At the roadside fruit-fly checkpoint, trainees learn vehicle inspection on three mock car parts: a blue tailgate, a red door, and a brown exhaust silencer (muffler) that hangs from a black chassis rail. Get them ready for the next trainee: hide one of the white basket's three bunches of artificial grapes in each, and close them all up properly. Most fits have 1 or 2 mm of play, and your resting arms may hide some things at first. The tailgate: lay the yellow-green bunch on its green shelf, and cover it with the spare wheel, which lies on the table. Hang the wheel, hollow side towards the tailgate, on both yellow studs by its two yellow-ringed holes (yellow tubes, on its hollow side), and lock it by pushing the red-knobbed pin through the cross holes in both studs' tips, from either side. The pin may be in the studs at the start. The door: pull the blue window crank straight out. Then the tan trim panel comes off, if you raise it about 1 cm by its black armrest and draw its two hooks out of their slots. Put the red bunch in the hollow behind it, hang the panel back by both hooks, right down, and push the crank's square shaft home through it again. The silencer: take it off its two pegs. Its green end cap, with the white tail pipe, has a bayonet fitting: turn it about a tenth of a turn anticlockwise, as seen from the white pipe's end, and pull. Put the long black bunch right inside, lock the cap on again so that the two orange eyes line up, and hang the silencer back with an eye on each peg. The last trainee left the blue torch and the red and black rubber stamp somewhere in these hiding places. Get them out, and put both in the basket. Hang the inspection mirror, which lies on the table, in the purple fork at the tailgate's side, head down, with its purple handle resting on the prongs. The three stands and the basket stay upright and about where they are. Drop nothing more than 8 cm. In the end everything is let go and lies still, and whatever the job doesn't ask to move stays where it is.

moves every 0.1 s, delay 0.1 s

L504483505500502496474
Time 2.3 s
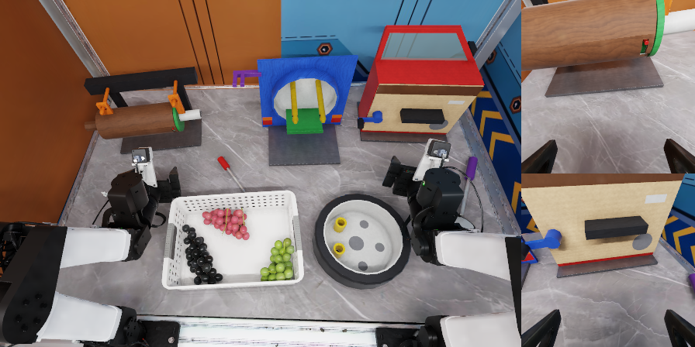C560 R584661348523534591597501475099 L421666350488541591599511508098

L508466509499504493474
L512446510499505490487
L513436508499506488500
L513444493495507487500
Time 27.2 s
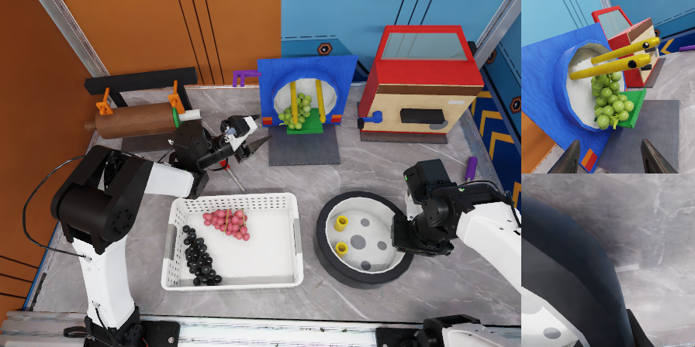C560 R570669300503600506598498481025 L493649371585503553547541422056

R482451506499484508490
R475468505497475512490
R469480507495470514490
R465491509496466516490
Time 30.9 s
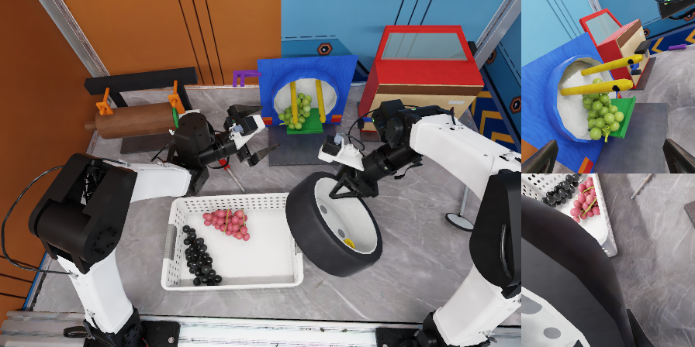C560 R531659327432572486518535592025 L498639364587510548539547421097

L506471437501510521500
L501486432499511523500
L499493426500513524500
L498497420503517525500
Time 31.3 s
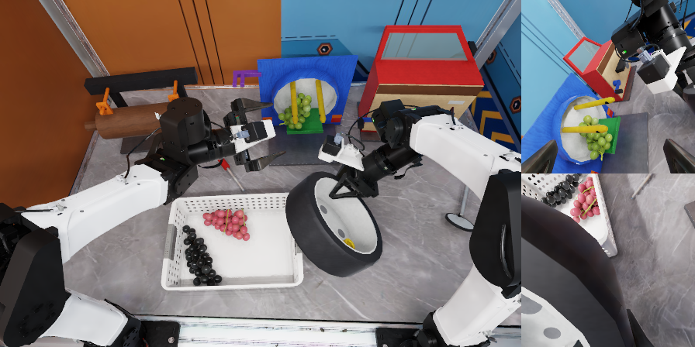C560 R531659327432572486518535592025 L502622343590523538518559422097

L498499417506520526500
L498504417509524528500
L498507418512527528500
L497509422515530526500
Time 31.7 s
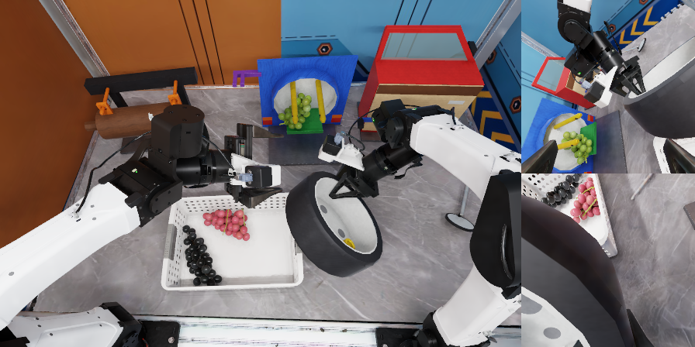C560 R531659327432572486518534592025 L503619318589541521486568428097

L494511425517532524500
L497514432519534520500
L501516438521535517500
L513524451521533510500
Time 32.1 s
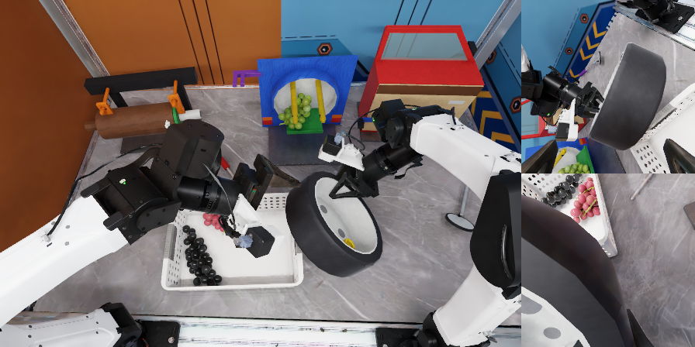C560 R531659327432572486518534592025 L505621300583555503454572449097

L524531462522532504500
L519526479515521501500
L510518490509512500500
L502504497505505499500
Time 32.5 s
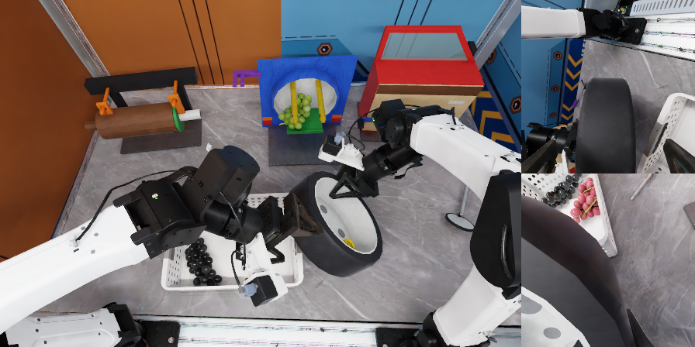C560 R531659327432572486518534592025 L511630288578562489437575479097

L500498498503503498500
L499499498
L499499498
L499499497
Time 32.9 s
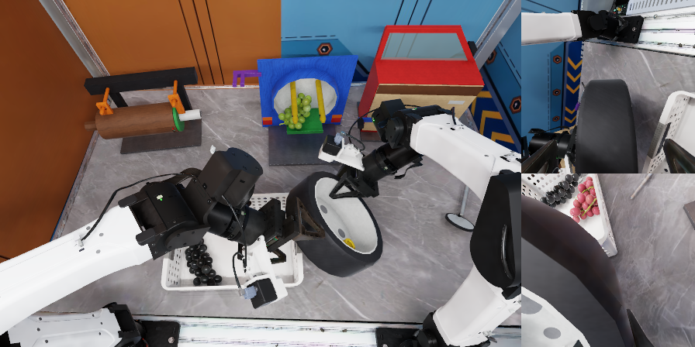C560 R531659327432572486518534592025 L512630288578561489438576483097

L499500497
L499500497
L499500497
L499499497
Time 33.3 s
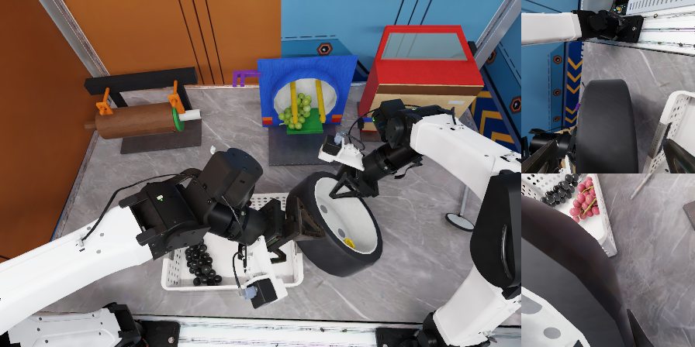C560 R531659327432572486518534592025 L512630288578561489438576483097

L499498498
L499498498
L500499498
hold
